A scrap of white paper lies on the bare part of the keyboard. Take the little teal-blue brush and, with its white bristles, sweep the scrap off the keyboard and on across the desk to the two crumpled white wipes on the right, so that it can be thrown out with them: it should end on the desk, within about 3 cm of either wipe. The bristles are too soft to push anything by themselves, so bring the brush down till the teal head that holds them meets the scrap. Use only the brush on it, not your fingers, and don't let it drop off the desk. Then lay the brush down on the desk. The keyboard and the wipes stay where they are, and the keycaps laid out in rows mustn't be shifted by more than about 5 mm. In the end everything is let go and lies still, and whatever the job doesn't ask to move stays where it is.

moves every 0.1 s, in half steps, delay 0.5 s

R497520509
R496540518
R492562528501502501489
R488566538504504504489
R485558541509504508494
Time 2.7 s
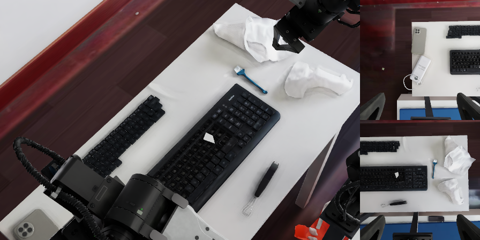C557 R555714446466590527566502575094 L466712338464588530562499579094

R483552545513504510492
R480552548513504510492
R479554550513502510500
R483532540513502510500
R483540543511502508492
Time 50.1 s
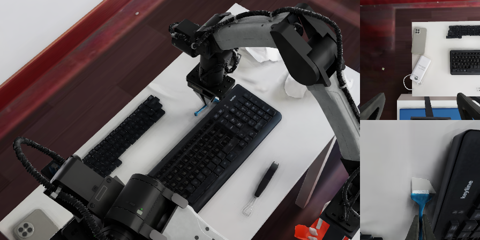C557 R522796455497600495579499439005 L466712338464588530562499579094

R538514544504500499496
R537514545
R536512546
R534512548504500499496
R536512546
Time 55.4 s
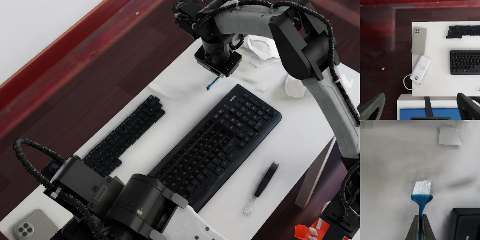C557 R530794476516597517576499435005 L466712338464588530562499579094

R490492499
R491492497
R491492497
R491492497
R491492497
R491492497
R491492497
R493492499
R496492501
R497492503
R497492503
R499492504
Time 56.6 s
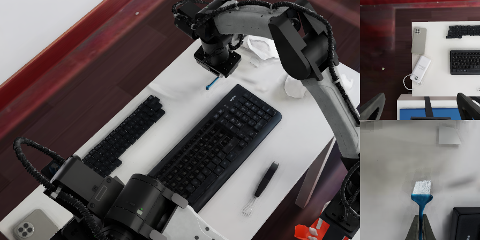C557 R530794476516597517575499434005 L466712338464588530562499579094

R497494503
R497494503
R497494503
R497494503
R497494503
R497494503
R499500501
R499506501
R499510501
R499516501
R499520501
R499522501
R499528501
R500534500
R500534500
R503540497
R506546497
R506544494
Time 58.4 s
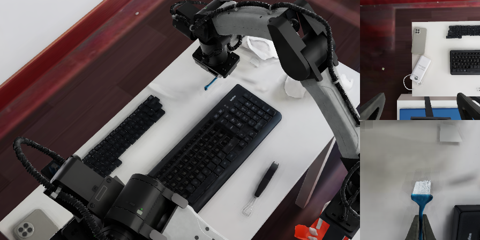C557 R529793476516597518575500434005 L466712338464588530562499579094

R507546493
R507546493
R506542494
R506546494
R506546494
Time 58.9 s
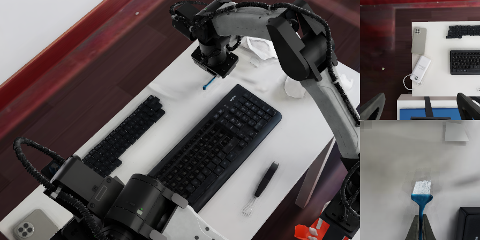C557 R528795477515597519575502434005 L466712338464588530562499579094

R507544493
R508544494
R507548493
R500500500500500500496
hold
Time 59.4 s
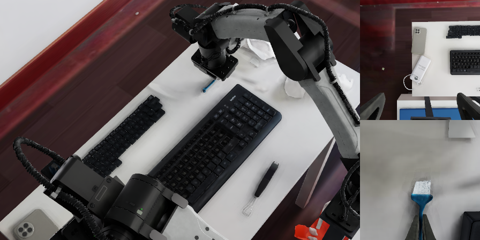C557 R528797477515597519575502434005 L466712338464588530562499579094

hold
hold
R500502500500500500520
R500502500500500500520
R500502500500500500515
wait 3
R500480500
